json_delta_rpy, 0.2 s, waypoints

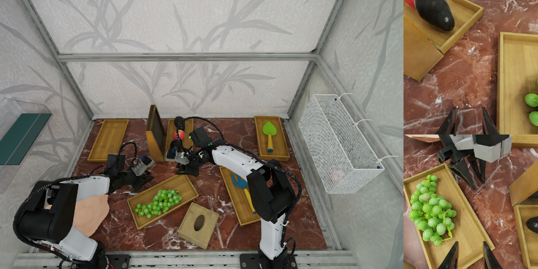R 325 32 125, 1 71 -71, 100 1 3, 29. L 340 169 48, 46 -58 -67, -79 -62 0, 29. Camera -122 -61 886, 64 0 -77, -1 -100 0

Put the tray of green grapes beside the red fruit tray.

{"right": {"position": {"x": -14.0, "y": 31.1, "z": 2.1}, "rotation": {"roll": 2.2, "pitch": 1.9, "yaw": 11.8}, "grip": 0.30}, "left": {"position": {"x": 37.8, "y": 35.7, "z": 0.4}, "rotation": {"roll": 2.8, "pitch": 3.2, "yaw": 10.1}, "grip": 0.30}}
